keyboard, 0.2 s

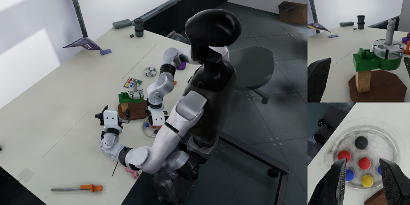R 12 755 504, 2 98 -18, -99 -1 -16, 32. L -145 647 510, 5 -2 100, 100 0 -5, 79. Camera 825, 0 77 64, 100 0 0

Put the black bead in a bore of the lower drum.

R> f18 s1 x1
